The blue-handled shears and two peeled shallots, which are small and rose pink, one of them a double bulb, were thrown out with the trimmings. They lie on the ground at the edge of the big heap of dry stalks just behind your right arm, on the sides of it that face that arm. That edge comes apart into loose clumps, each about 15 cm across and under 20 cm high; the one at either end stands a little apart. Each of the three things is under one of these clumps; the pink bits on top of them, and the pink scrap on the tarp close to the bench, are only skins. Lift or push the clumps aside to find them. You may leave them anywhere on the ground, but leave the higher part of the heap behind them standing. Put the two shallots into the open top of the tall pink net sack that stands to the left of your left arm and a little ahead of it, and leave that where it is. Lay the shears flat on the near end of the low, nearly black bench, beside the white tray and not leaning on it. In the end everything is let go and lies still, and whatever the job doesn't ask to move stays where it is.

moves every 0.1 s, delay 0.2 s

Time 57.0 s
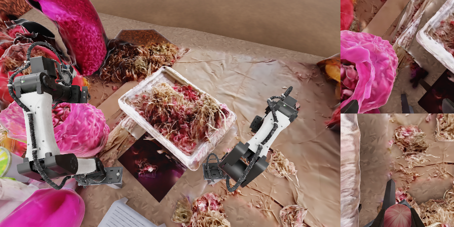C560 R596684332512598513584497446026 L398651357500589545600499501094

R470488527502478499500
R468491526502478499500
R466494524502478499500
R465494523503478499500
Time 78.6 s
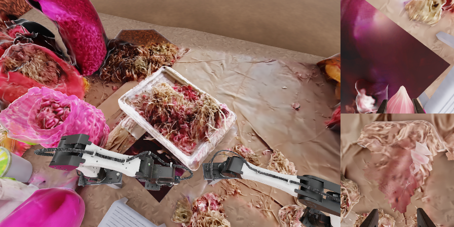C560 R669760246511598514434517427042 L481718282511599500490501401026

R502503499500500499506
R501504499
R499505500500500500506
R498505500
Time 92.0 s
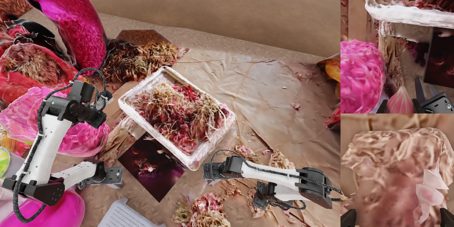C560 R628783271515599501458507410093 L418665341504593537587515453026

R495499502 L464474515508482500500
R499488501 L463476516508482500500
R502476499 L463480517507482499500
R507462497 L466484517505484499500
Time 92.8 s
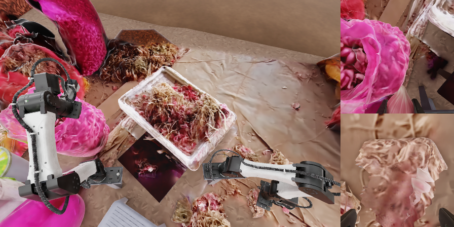C560 R630772270518598498459505409093 L395657345487589543598518494026

R518489494499477509500 L456490520504476496500
R525494491498473508500 L455493519504475496500
R527499490497472508500 L455496518504475496500
R523507491498471509500 L454497518504474497500
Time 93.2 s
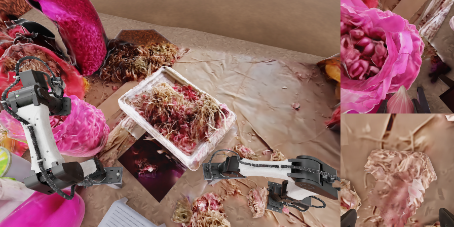C560 R638764267517598497473502404093 L383656346480590538598515515026

R519512493498471511500 L454504520503474497500
R518513493498470511500 L454509522503475498500
R520513492498470510500 L460519523503480498500
R521513492498470510500 L464524524503484499500
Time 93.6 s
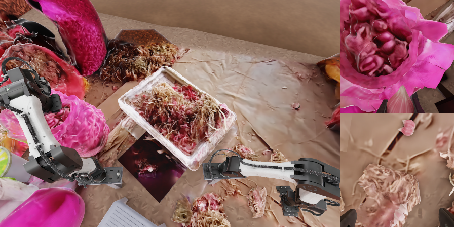C560 R651765262516599496500496400093 L372659347478593530592509539026

R518517493498470510500 L469532524502487499500
R515519494498470510500 L473540524501489498500
R514526495499471510495 L477540522501491498500
R516530494499472509495 L480536520502493500500
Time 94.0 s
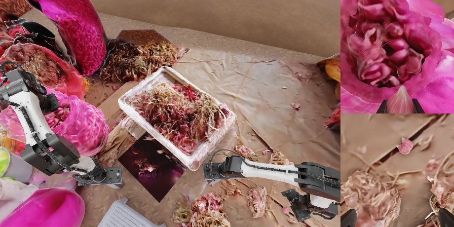C560 R664768257514599494532490406093 L363670351479594525585505553026

R515534494500474508490 L484523517503495502500
R510534497501477508490 L486513515503496503500
R504528499501482508491 L487507514503497503500
R500525501502485507490 L489505512503497502500
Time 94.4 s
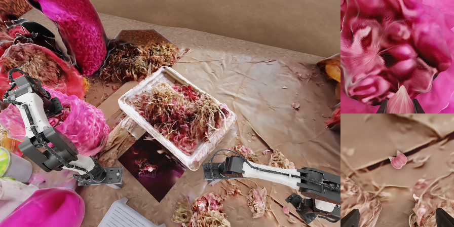C560 R672776254512599494553488416084 L361678353480595523583503556026

R498522502502488506490 L491506510502497501500
R498520502502490506494 L491506509501497501500
R497519503502492506500 L491505508
R496517503502493505500 L491505508
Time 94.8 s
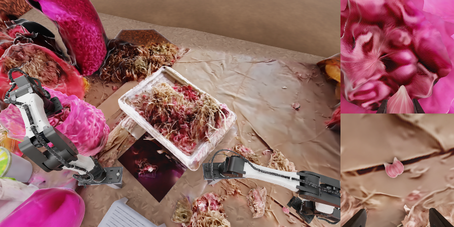C560 R676783252511599494566488426069 L361678354479595525582503557026

R495515504502494505500 L493505507
R494514504503495505500 L495502505
R495514504503495505500 L496500502500499501528
R494514504503495505500 L498500500500500501528
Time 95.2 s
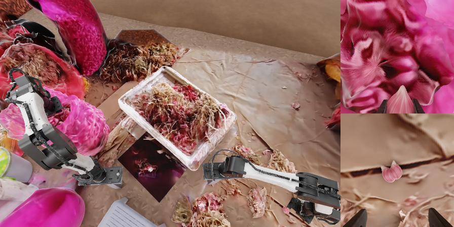C560 R677786252510599494570488429069 L359680356479594525581503558026

R493513505503496505500 L499500499499500501516
R491511505503498505500
R491509505503499505500
R491508505503499504500
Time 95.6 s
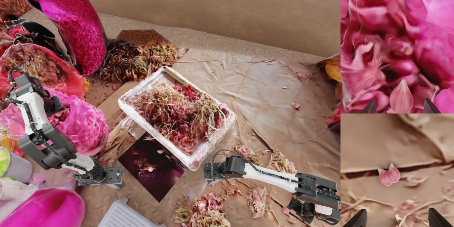C560 R678788251510599494573489433069 L359680356478594526581503559053

R492508505503500504500
R491508505503500504500
R491508505503500504500
R491507505502500504500
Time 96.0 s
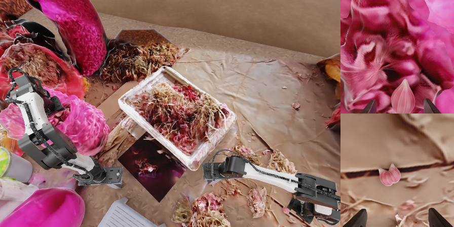C560 R678789251510599494574489433069 L358680356477594525581504559053

R494504504502500503500
R497501502
hold
hold
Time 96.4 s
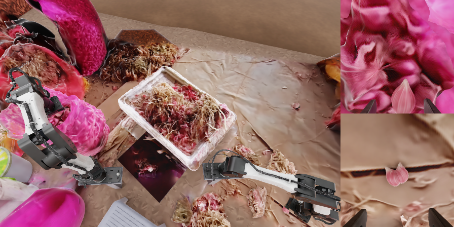C560 R675790252506600496574493433069 L358680356477594525581504559053

hold
hold
hold
hold
R502499500
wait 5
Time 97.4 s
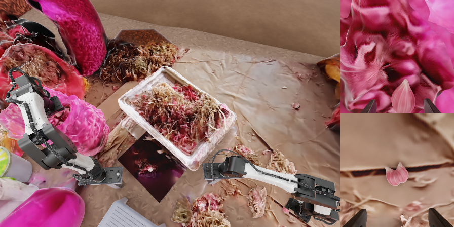C560 R676790252506600496574493433069 L358680356477594525581504559053

R502511501500492500500
R504522501501483501500
R504536501501478502500
R499545504501476503500
R493541505501482504500
R492533505501489504500
